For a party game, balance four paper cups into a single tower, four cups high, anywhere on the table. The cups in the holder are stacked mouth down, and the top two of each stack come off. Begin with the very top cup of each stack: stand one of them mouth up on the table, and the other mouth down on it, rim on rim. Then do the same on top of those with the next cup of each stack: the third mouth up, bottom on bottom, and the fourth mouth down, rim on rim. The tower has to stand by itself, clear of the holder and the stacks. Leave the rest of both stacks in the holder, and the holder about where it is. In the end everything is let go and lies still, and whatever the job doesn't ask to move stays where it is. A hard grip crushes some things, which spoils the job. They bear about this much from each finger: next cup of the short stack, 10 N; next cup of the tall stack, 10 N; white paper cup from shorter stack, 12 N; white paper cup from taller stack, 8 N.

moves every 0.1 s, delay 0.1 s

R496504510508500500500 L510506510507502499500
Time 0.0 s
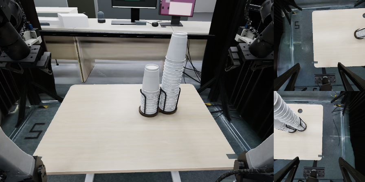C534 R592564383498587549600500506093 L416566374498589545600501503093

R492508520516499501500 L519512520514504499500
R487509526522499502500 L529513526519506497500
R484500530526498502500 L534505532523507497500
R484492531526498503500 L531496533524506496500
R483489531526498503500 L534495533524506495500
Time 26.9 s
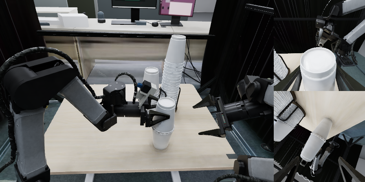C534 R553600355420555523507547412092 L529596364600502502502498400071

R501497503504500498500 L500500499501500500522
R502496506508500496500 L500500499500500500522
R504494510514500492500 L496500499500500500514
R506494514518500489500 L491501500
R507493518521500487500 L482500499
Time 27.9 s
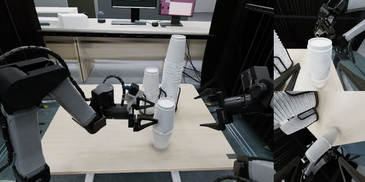C534 R556595363431557544519574435092 L516599364600504504504496400092

R507488530527502483500 L467486521502485497500
R508489531527503483500 L471487529502481498500
R507489532527503484500 L478487537501476498500
R507489532528503484500 L483486544500473498500
R506489532528504484500 L490488549499470498500
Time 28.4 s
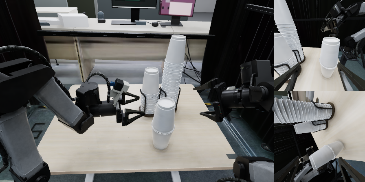C534 R557590372440552561534585460092 L505596373597503525525499403092

R505486532529504484500 L495488553499469498500
R505484532529504484500 L500486555499468498500
R505481533530505484500 L504487556498467498500
R504481533530505484500 L505493553496467499500
R503481532530506484500 L503495551496467499500
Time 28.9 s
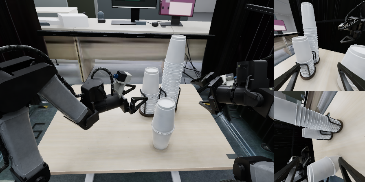C534 R557586381449541576548586486092 L507593390583501556556499417092

R503479532530506484500 L500496546496469499500
R503478531530506484500 L497496540496472499500
R503476530531507484500 L495497529497479499500
R502474527531507485500 L494498519497486499500
R501472525532507485500 L494499512498491499500
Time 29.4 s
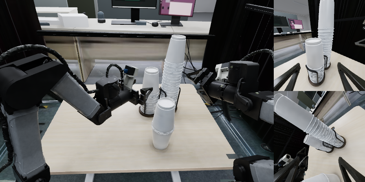C534 R555583391457526586564576509092 L508592401566502575575499434092

R501469524532507485500 L496498508498494499500
R500469522532507485500 L498497506499496498500
R500469520532507485500 L500496505499497498500
R499467517532507485500 L501496504
R499467514532507485500 L501497503
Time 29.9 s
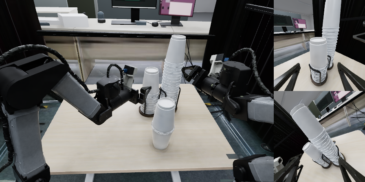C534 R554577400463506593578557527092 L507592403562502578578497438092

R499466511531508485500
R499466509531508485500
R499467507530508486500
R500470505527508487500
R500473501523506490500
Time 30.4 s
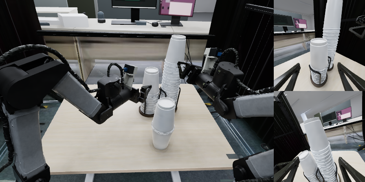C534 R552570406467485593588530536092 L507592403562502579579496439092

R501474498520506492500
R500475498519505494500
R499478499517505494500
R499482499514504496500
R500480498514504496500
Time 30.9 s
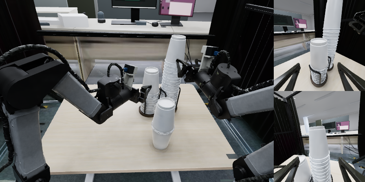C534 R551566407468474591592515537092 L507592403562502579579496439092

R500478498515504496500
R500481498513503497500
R500485498509503499500
R500487496507502501500
R500488496506501502500
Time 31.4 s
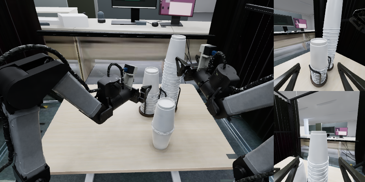C534 R551563408468467589593505535092 L507592403562502579579496439092

R500490497505501502500
R500492497504501502500
R500494498503501502500
R501496499
hold
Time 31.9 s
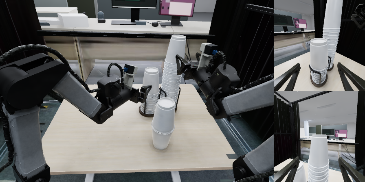C534 R551561407469463587593504535092 L507592403562502579579496439092

hold
hold
hold
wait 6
R494502514498500500500 L509499510500500501500
R489501527 L516499520
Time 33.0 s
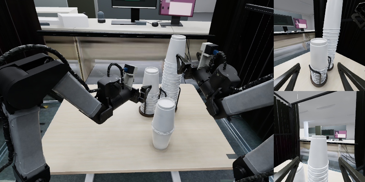C534 R551560408470462587594505534092 L507592404562502579579496439092

R490502526 L516499519
R491503524 L515503519
R493502520 L513506516497500503500
R493500521 L514506518497500503500
R494501516 L511506513497500503500
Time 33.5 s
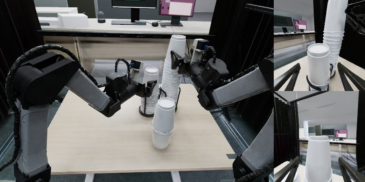C534 R546560419470463588594505534092 L514590412562501579579496439092

R495502513 L509507511498500502500
R496502511 L507508509498500502500
R496502511 L507507509
R497502509 L506505508
R497502508 L505504507
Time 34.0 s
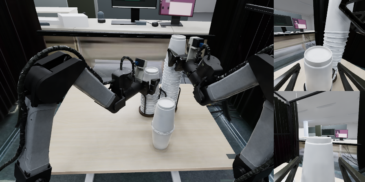C534 R545560423470463588594505534092 L517591416562502579579496439092

R497503508 L505504506
R497504509 L506506506
R497504507 L505505506
R498504505 L503505504
R499504502 L501505502
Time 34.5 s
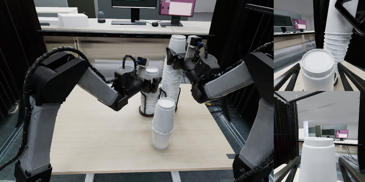C534 R544560426470462588594505534092 L519590419562501579579496439092

R500504502 L501505500
R500504501 L501505500
R500504501 L501505500
R500504501 L500504501
R500503501 L500503501
